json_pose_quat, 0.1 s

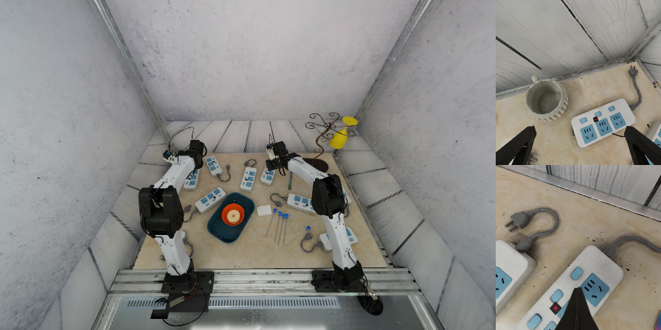R 580 -78 76, 57 22 -79, 36 -93 0, 0. L 449 415 181, 29 71 -64, 94 -32 7, 95. Camera -55 60 801, 66 0 -75, -1 -100 0
{"right": {"position": [0.580, -0.078, 0.076], "rotation": [0.059, -0.930, -0.175, -0.318], "gripper": 0.000}, "left": {"position": [0.449, 0.415, 0.181], "rotation": [0.218, -0.729, -0.540, -0.360], "gripper": 0.095}}

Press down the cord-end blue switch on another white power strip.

{"right": {"position": [0.590, -0.073, 0.075], "rotation": [0.065, -0.921, -0.180, -0.338]}, "left": {"rotation": [0.219, -0.729, -0.539, -0.360]}}
